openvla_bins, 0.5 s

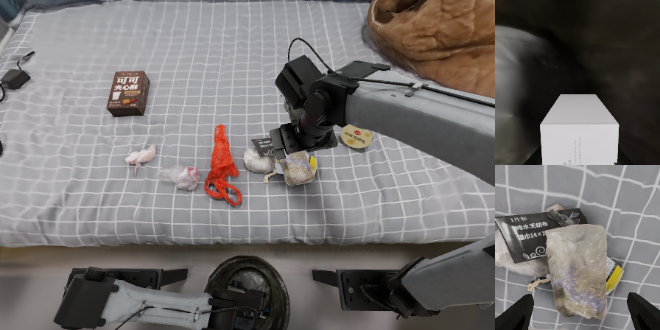R 123 -44 533, -2 24 97, 97 -22 7, 92. L -18 592 874, 9 75 65, -28 65 -71, 41. Camera 1113, -1 -41 -91

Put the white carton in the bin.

128 133 130 126 126 123 255 128 128 127 128 128 126 174
